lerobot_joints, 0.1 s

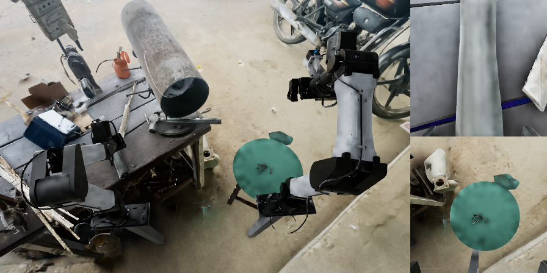R joints -13 77 97 -84 -7 -11, 274 -354 301, 45 2 -89, -1 -100 -3, 95. L joints 8 81 25 4 -11 -14, 305 384 23, 57 27 -78, 43 -91 0, 67. Camera -194 -8 848, 52 -2 -85, -7 -100 -2
{"right_j1.pos": -13.4, "right_j2.pos": 77.0, "right_j3.pos": 96.7, "right_j4.pos": -84.1, "right_j5.pos": -7.0, "right_j6.pos": -11.0, "right_grip.pos": 100, "left_j1.pos": 7.9, "left_j2.pos": 81.3, "left_j3.pos": 24.6, "left_j4.pos": 4.3, "left_j5.pos": -10.8, "left_j6.pos": -13.9, "left_grip.pos": 70}

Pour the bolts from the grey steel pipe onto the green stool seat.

{"right_j1.pos": -13.4, "right_j2.pos": 77.0, "right_j3.pos": 96.7, "right_j4.pos": -84.1, "right_j5.pos": -7.0, "right_j6.pos": -11.0, "right_grip.pos": 100, "left_j1.pos": 7.8, "left_j2.pos": 71.9, "left_j3.pos": 32.3, "left_j4.pos": -13.5, "left_j5.pos": -10.4, "left_j6.pos": -13.6, "left_grip.pos": 100}
